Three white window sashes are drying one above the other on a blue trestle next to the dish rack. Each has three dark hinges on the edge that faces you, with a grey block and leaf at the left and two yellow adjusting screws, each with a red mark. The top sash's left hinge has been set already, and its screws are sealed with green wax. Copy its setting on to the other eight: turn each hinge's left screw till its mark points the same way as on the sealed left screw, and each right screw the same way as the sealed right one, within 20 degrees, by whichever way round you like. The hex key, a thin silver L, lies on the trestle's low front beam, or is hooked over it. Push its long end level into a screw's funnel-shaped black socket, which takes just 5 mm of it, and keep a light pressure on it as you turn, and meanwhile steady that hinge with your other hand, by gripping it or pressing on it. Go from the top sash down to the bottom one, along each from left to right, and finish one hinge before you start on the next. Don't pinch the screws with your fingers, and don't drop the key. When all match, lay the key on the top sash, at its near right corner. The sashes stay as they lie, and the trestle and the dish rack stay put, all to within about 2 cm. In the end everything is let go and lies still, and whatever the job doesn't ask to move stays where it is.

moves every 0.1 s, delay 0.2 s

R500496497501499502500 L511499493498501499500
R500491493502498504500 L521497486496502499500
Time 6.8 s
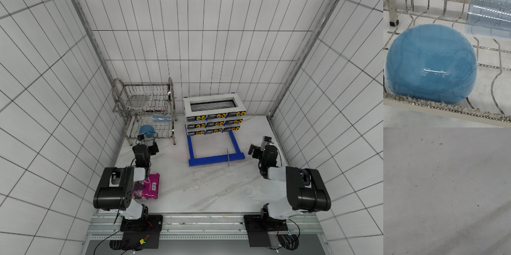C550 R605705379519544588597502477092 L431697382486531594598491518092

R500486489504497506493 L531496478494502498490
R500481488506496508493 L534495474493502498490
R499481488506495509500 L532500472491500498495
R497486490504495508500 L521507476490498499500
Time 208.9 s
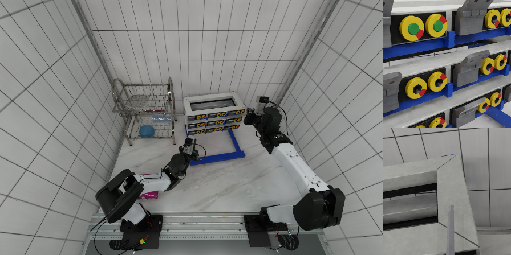C550 R573640395489523597598519507004 L506667365544494590590498456000

R494500529495503521497 L518522491495508506500
R493502529494503521497 L515519493496506505500
R494500527495503519497 L509512496497504503500
R496504524496503515497 L504504498
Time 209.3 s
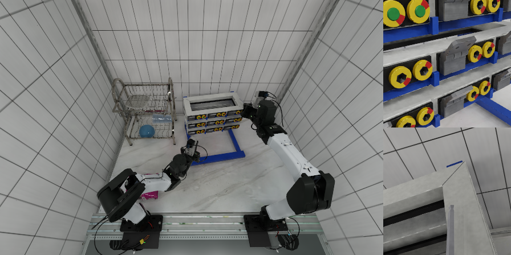C550 R571640404487525596594535504004 L508669364548498588588499452000

R498507519496502511497
R498506518497502508497 L500498500
R499505516498502507497 L499497500
R499504512499502506497 L499497500
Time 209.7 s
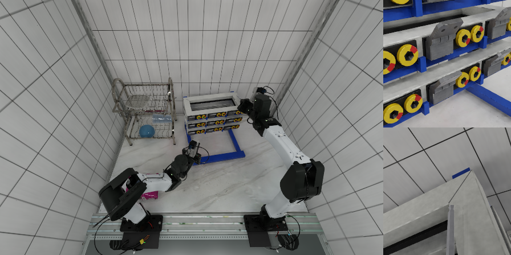C550 R569641414485527595588548500004 L511673363551502586586500449000

R500502510499501505497 L499497500
R500501509500501504497 L499497500
R500499507500501504497 L499497500
R501502504500501503497 L499497501
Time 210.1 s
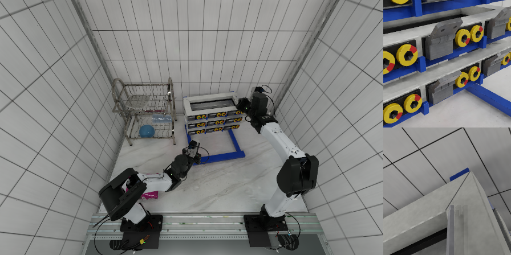C550 R568644418485529595586551498004 L511673363551502586586500449000

R501504502500501503497 L499497501
R502502501 L499497500
R502503501 L499497500
R502504501 L499498500
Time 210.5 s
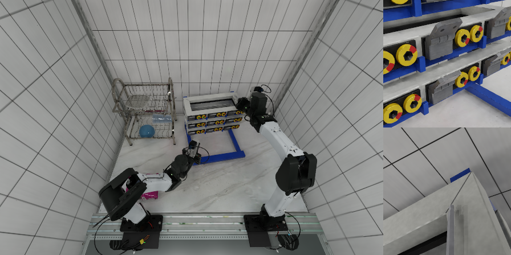C550 R568644420484529594585552498004 L511673363551502586586500449000

R502504501 L500498500
R502504501 L500497500
R502504501 L499498500
R502504501 L500498500
R502505501 L500498500
R502505500 L500498500
R501502500 L500498500
hold
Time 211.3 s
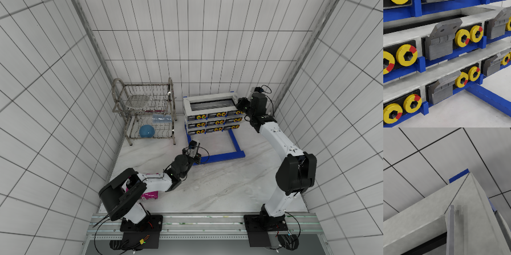C550 R568645420484529595584554498004 L511673363551502586586500449000

hold
hold
R500500500500500500514
R500500500500500500508
R500500500500500500505
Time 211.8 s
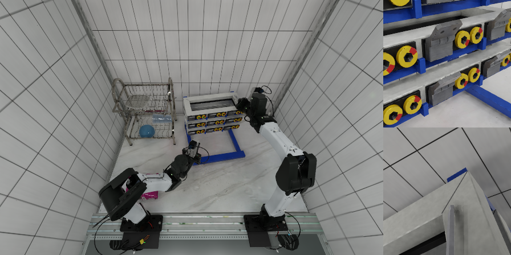C550 R568645420484528595584554498005 L511673363551502586586500449000

hold
R500502499
R500502499
R500502499
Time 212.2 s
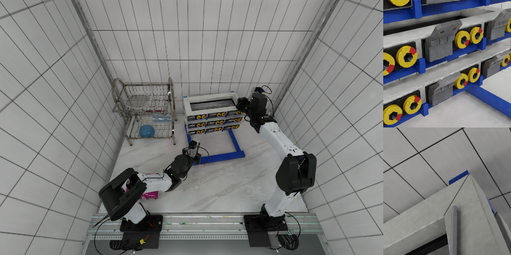C550 R568645420484528595584554498011 L511673363551502586586500449000

R503502500
R507502500
R513502501
R517502502
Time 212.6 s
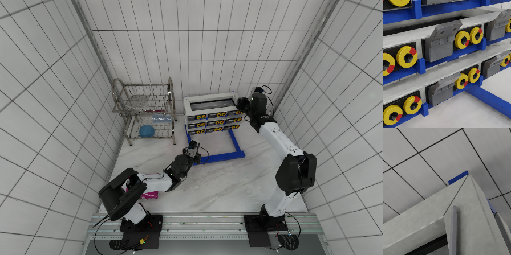C550 R568645420484528595584554498011 L511673363551501586586500449000

R517501502
R516499502
R514490498499498499510
R512481495499498498510
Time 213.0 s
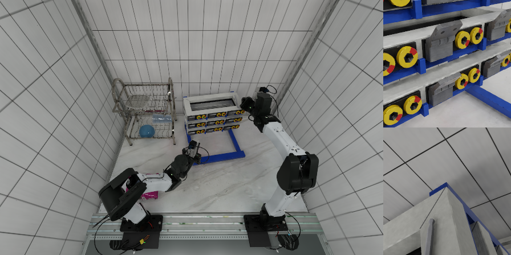C550 R575645421486528595583555496011 L511673363551501586586500449000

R510469478500498498512
R508459462501498498507
R507463449
R506468443501498498500
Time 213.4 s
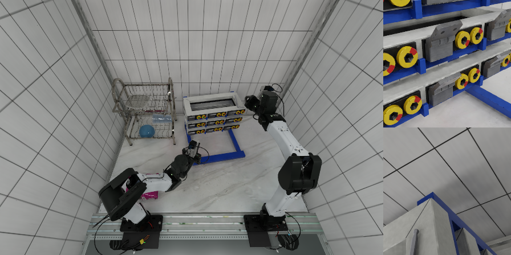C550 R580643421486529595583555495024 L511673363551501586586500449000

R505482446
R503496463498498498500
R502503469497498499500
R502504472497498499500
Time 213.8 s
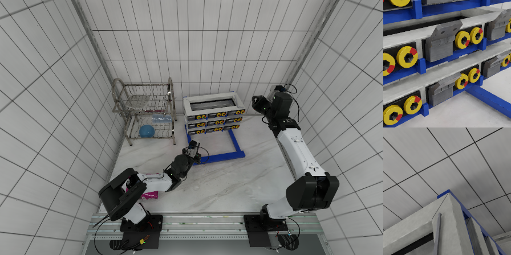C550 R583631404486525596583555498027 L511673363551501586586500449000

R502502470497498499500
R501495472
R500493475
R499496481
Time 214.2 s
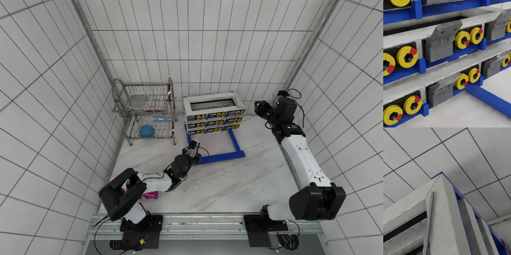C550 R584633397486528595583555496027 L511673363551501586586500449000

R499500483
R500502485
R500501484
R500499483
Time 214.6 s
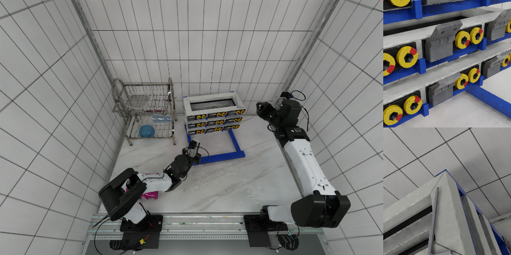C550 R585631393485527595583555497027 L511673363551501586586500449000

R500498483
R500498486
R499498490
R498499492
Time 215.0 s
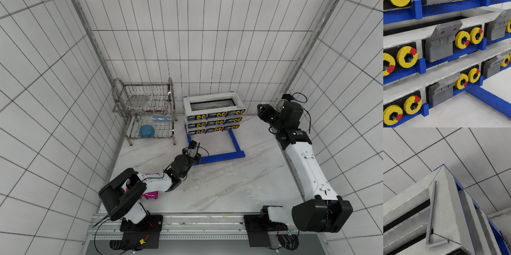C550 R585631390485527595583555497027 L511673363551501586586500449000

R498500493
R498500493
R498500493
R498499494
R499499496
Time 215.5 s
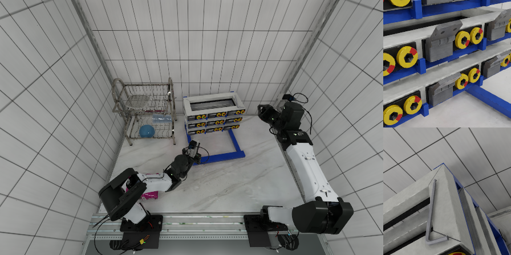C550 R585631389485528595583555497027 L511673363551501586586500449000

R499500498
hold
hold
hold
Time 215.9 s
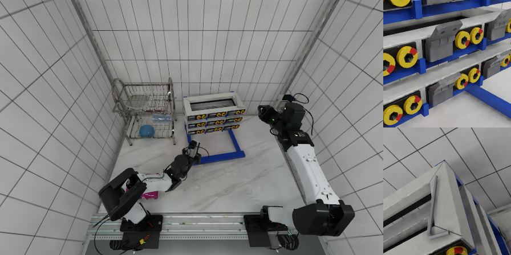C550 R585631387484528595584554498027 L511673363551501586586500449000

hold
R500499500500500500540 L500500500500500500540
R500500500500500500540 L500500500500500500540
R500499500500500500540 L500500500500500500540
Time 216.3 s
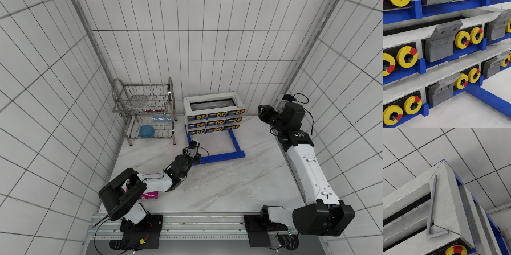C550 R585631387484528595584554498037 L511673363551501586586500449007

R500499500501500500525 L500500500500500500540
R500499500501500500515 L500500500500500500540
L500500500500500500526
L500500500500500500510
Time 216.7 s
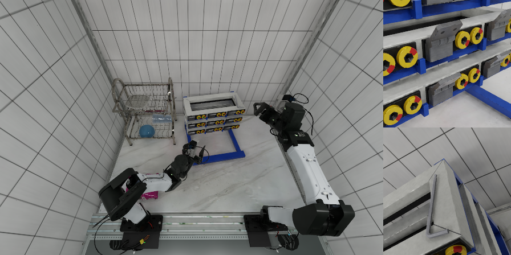C550 R585631387484529595584554497090 L511673363551501586586500449073

R500498500
hold
R500498501
R500497501
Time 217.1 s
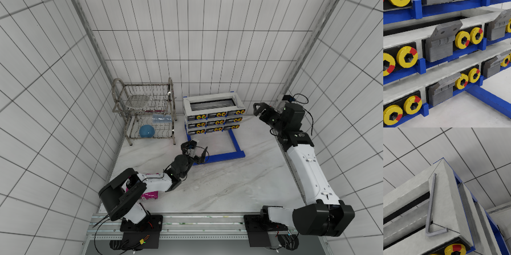C550 R585632387484529594584554497091 L511673363551501586586500449091

R500497501
R500498501
hold
hold
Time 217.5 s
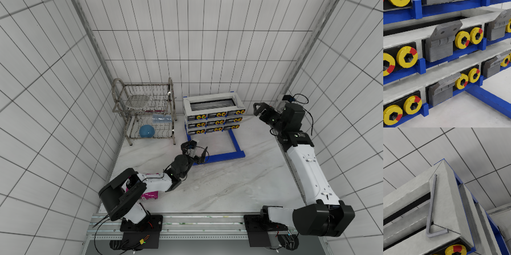C550 R585631387484528595584554498091 L511673363551501586586500449091

hold
hold
hold
hold
